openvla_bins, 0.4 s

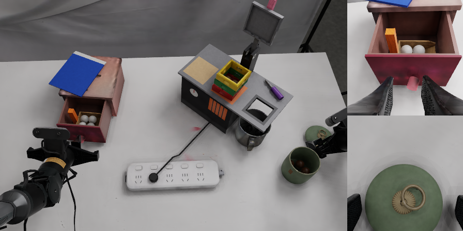R 437 64 921, -26 -1 97, 89 -40 23, 98. L -263 64 820, 0 -41 91, 100 5 2, 30. Camera 847, 0 -51 -86

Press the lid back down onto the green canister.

128 128 127 128 128 128 255 125 99 126 119 132 131 69
